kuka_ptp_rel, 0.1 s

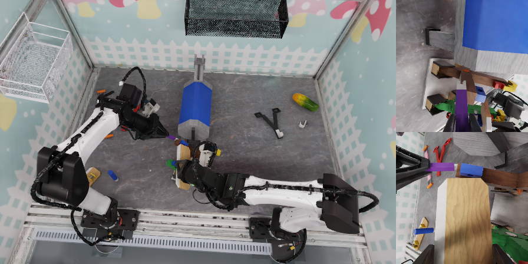R joints 76 77 46 -9 27 77, 163 39 158, 60 56 -58, 3 -73 -68, 56. L joints -13 86 67 -54 41 -22, 277 124 165, 5 -69 -72, 4 -72 69, 12. Camera -145 -12 944, 49 2 -87, 6 -100 1

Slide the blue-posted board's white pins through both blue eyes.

R: PTP_REL {A1 0.06, A2 0.09, A3 0.07, A4 -0.01, A5 0.05, A6 0.05}
R: GRIP(15.0)
L: PTP_REL {A1 0.05, A2 0.06, A3 0.03, A4 -0.06, A5 0.03, A6 0.06}
L: GRIP(0.0)
